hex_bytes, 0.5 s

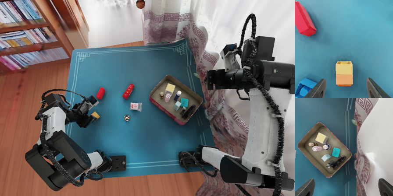R 269 510 291, -6 89 45, 100 3 7, 94. L -300 751 225, 31 90 30, 71 -1 -70, 62. Camera 816, -1 92 39, 100 1 0

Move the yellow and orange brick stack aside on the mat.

80080080080080080000078C7ED94D80F7FD808598
